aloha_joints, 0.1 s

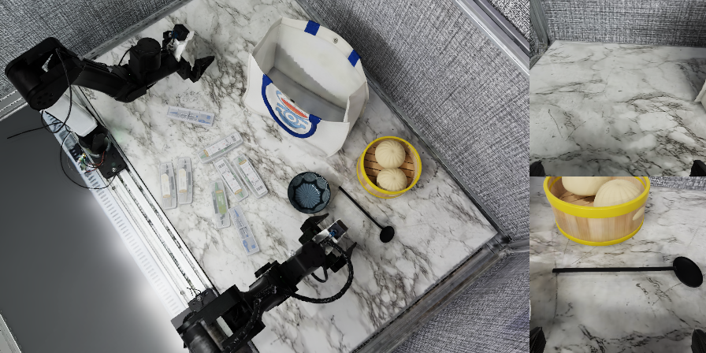R joints 2 90 22 42 -3 -3, 384 -289 73, 90 6 -44, 8 -100 3, 95. L joints 6 87 20 49 0 -1, 386 341 103, 95 9 -31, 10 -100 1, 95. Camera 146 -298 1167, 15 21 -97, 81 -59 0
[0.098, 1.523, 0.350, 0.851, -0.006, -0.014, 1.00, 0.035, 1.563, 0.384, 0.726, -0.045, -0.047, 1.00]

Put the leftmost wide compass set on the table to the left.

[0.073, 1.439, 0.352, 0.711, -0.026, -0.065, 1.00, 0.032, 1.522, 0.428, 0.594, -0.057, -0.036, 1.00]
